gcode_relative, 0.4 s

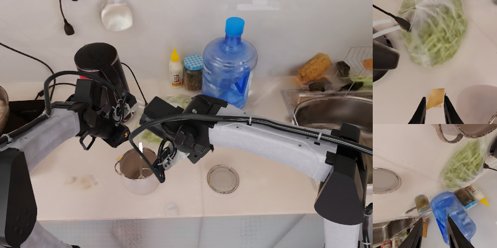R 294 19 176, 57 -6 -82, 64 66 39, 32. L 371 214 109, 40 -38 -83, -66 -75 2, 23. Camera -103 43 725, 64 -2 -77, -3 -100 0

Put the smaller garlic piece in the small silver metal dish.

T1 G91 G1 X12.0 Y-55.6 Z-1.9 A7.9 B5.2 C-13.0 S32.2
T2 G91 G1 X-9.0 Y-54.1 Z14.7 A0.4 B1.0 C0.1 S17.6
